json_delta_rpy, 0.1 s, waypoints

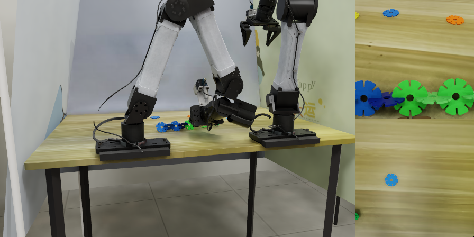R 274 -272 302, 43 0 -90, 0 -100 0, 95. L 151 0 44, 92 12 -37, 13 -99 0, 38. Camera -812 306 262, 95 -24 -21, -24 -97 0

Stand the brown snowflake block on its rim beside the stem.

{"left": {"position": {"x": 2.4, "y": -1.7, "z": -19.1}, "rotation": {"roll": 1.4, "pitch": -2.4, "yaw": -1.2}, "grip": 0.35}}
